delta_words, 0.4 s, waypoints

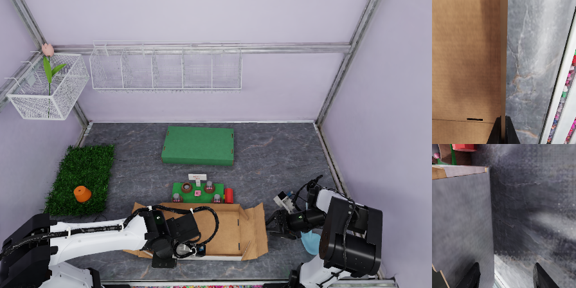R 180 819 318, -78 63 1, 63 78 -2, 52. L -145 818 235, -2 100 7, -2 7 -100, 2. Camera 864, 0 76 65, 100 0 0

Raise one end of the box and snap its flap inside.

R left 45 up 5 near 3 cw 1 tipleft 10 open 5 L right 2 down 22 tipnear 1 ccw 1 close 2
